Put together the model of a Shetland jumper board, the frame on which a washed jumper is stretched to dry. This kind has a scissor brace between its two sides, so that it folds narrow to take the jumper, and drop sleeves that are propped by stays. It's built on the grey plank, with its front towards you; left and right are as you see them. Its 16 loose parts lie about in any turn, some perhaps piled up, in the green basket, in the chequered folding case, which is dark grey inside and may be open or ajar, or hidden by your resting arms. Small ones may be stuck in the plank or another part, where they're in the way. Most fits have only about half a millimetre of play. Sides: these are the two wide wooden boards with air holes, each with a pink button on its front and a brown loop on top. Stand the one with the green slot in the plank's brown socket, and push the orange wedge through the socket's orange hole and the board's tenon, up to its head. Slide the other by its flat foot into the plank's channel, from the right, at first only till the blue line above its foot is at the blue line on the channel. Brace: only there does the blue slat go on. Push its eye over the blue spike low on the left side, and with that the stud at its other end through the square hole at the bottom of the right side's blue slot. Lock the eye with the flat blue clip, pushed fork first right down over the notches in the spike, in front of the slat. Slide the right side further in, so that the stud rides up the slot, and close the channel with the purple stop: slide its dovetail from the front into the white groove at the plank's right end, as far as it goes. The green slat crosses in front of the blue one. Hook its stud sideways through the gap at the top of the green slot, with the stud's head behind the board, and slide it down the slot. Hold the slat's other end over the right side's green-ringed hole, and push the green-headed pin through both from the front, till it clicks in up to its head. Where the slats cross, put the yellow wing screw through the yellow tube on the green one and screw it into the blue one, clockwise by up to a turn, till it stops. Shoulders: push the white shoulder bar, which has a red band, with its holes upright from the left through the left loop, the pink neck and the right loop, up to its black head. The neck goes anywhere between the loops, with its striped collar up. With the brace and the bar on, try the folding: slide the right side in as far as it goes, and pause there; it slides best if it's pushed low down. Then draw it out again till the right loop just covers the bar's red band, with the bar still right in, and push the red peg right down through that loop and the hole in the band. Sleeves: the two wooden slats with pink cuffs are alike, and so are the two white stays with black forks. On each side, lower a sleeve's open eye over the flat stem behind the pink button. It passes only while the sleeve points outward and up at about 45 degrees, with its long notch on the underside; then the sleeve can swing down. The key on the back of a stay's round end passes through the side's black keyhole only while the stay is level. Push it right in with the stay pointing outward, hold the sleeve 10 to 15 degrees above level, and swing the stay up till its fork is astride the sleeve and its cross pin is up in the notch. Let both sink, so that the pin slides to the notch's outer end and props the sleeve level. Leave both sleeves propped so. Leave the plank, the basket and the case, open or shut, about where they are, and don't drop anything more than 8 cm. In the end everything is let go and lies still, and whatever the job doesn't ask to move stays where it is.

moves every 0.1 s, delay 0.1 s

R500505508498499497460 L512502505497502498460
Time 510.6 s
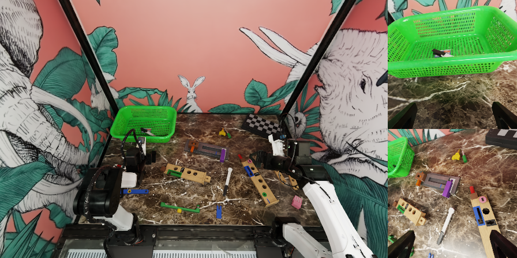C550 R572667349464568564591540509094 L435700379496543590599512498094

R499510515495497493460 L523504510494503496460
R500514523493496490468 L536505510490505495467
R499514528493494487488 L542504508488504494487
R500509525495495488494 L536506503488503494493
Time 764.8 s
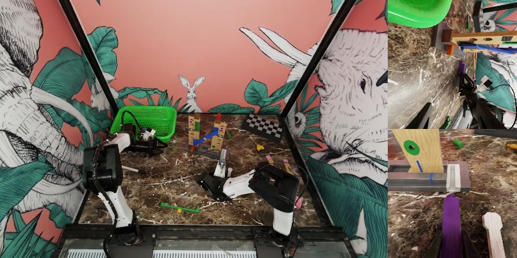C550 R536715357524551583596501471022 L464688372586548519548412502055

R501498501
R500498501
R499499501
hold
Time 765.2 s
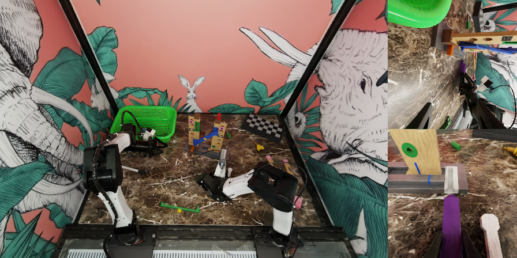C550 R537715357526549583595500470022 L464688372586548519548412502055

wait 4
R498499500
R499499501
R499499503
R499498504
R499498505500500502490
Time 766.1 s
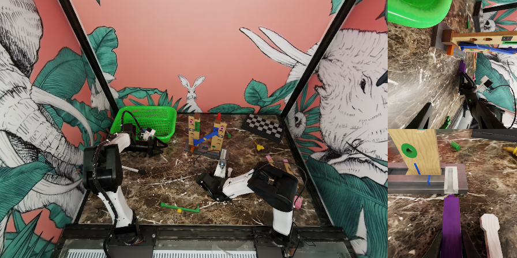C550 R537715357526549583595501470022 L464688372586548519548412502055

R499498505
R499499505
R499500505
R498500505
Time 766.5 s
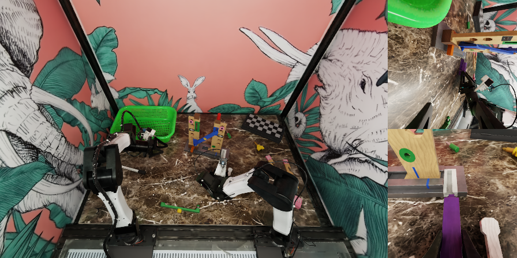C550 R537714359527548583595502468022 L464688372586548519548412502055

R498501503
R497501502
R497501501498498500490
R497502501498498500490
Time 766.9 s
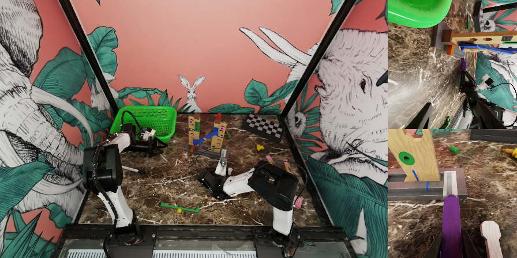C550 R538714360527548584595503468022 L464688372586548519548412502055

R497502501
R497502500
R498501500
R498501500
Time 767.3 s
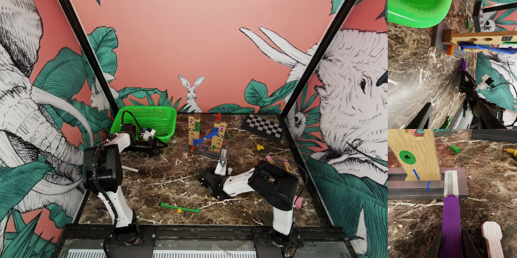C550 R537714360526549583595502469022 L464688372586548519548412502055

hold
hold
hold
hold
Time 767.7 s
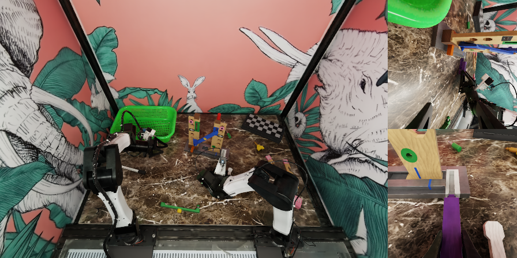C550 R537714360525550583595502470022 L464688372586548519548412502055

hold
R501499501
R501499502
R501499502
R501500502
R500500502
R500500503
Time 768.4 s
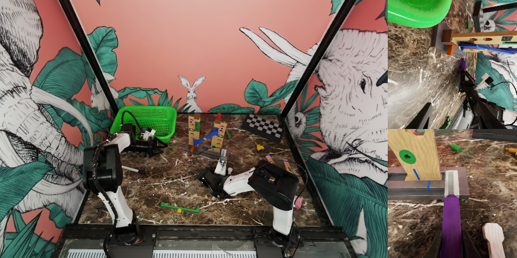C550 R537714360525550583595502470022 L464688372586548519548412502055

R501500504
R501499505
R501500504
R500500503
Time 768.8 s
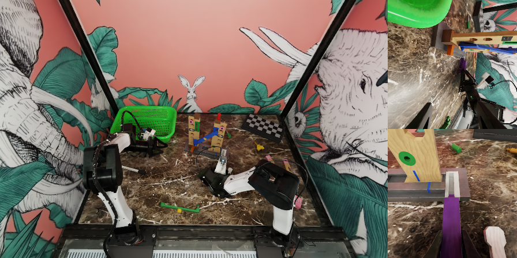C550 R537714361525550583595503470022 L464688372586548519548412502055

hold
hold
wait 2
R500500502
R501499503
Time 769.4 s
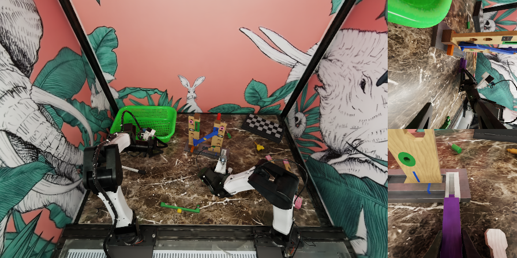C550 R537714362525550583595502470022 L464688372586548519548412502055

R501499504
R502499505
R502499505
R501499506
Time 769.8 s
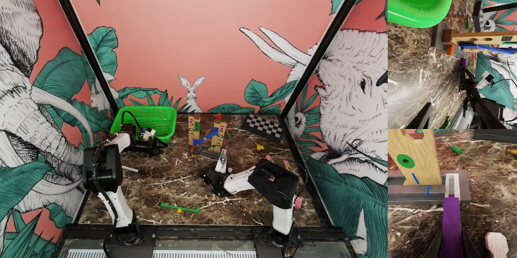C550 R538714363525550583595502470022 L464688372586548519548412502055

R501500506
R501500506
R501500506
R501500506
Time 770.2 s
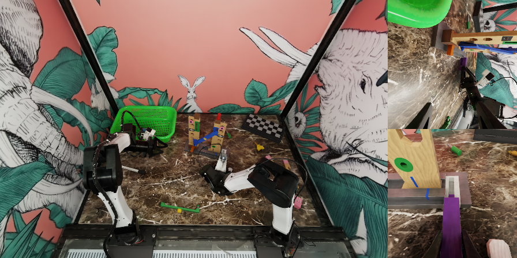C550 R538714365525550583595502470022 L464688372586548519548412502055

R501500506
R502500505
R501500503
hold
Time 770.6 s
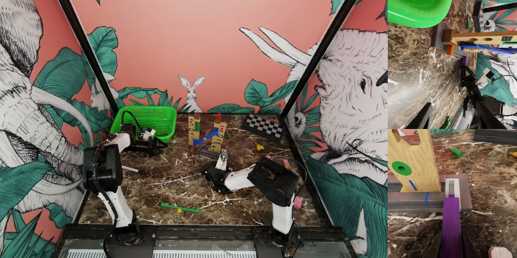C550 R539714367525550583595502470022 L464688372586548519548412502055

hold
hold
R501500503
R502500506
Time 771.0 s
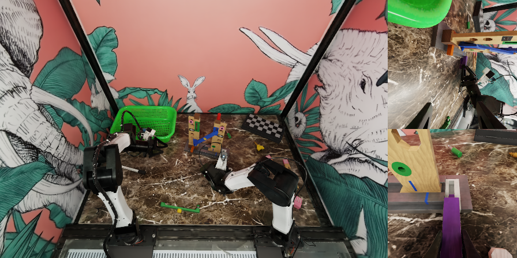C550 R539714367525550583595502470022 L464688372586548519548412502055

R502500508
R502500509
R503500510
R503500510
